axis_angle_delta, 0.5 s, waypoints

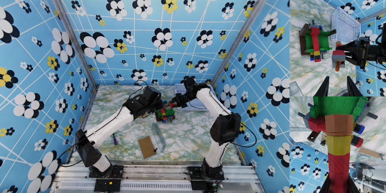R 371 -113 202, 4 64 -77, -86 -38 -35, 26. L 311 -22 295, 53 -56 -64, 2 -75 67, 26. Camera -124 65 896, 64 1 -77, 1 -100 0

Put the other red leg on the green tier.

right position: 0.6 1.3 1.1; rotation: 0.93 -0.23 -0.29 2.3; gripper: 0.0
left position: 0.0 0.0 0.0; gripper: 2.6
